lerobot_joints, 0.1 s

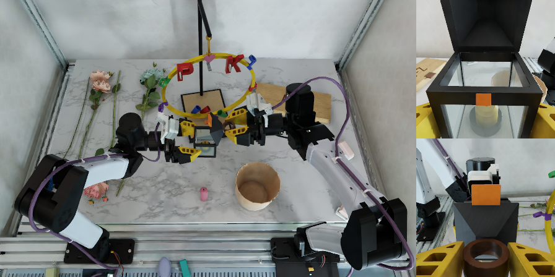R joints 16 73 55 -8 -72 -23, 258 -72 291, 2 99 -13, 100 -3 -3, 34. L joints -24 90 36 53 65 -1, 258 13 216, -1 -100 1, -100 1 3, 61. Camera -158 -9 950, 50 -1 -87, -1 -100 1
{"right_j1.pos": 16.4, "right_j2.pos": 73.2, "right_j3.pos": 55.0, "right_j4.pos": -8.1, "right_j5.pos": -72.3, "right_j6.pos": -23.5, "right_grip.pos": 36, "left_j1.pos": -24.3, "left_j2.pos": 89.8, "left_j3.pos": 36.1, "left_j4.pos": 53.1, "left_j5.pos": 64.7, "left_j6.pos": -0.9, "left_grip.pos": 66}

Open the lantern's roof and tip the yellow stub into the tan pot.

{"right_j1.pos": 14.5, "right_j2.pos": 73.0, "right_j3.pos": 52.7, "right_j4.pos": -9.3, "right_j5.pos": -73.0, "right_j6.pos": -26.3, "right_grip.pos": 33, "left_j1.pos": -24.3, "left_j2.pos": 89.2, "left_j3.pos": 35.8, "left_j4.pos": 53.9, "left_j5.pos": 64.2, "left_j6.pos": -1.5, "left_grip.pos": 22}
